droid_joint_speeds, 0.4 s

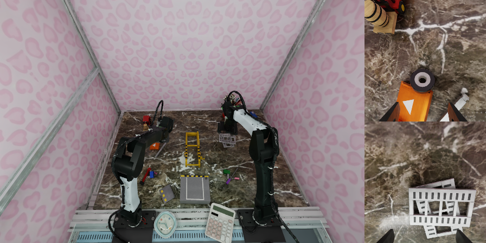R joints 11 129 112 -65 2 22, 463 -216 69, 13 -1 -99, -18 -98 -2, 73. L joints -20 112 76 -31 -25 -22, 439 220 61, 47 28 -84, 18 -96 -22, 56. Camera -122 59 876, 65 1 -76, -1 -100 -2

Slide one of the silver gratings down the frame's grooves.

[0.01, 0.13, 0.16, -0.06, 0.01, 0.03, 0.21, 0.00, 0.08, 0.02, 0.07, -0.04, 0.01, 0.39]
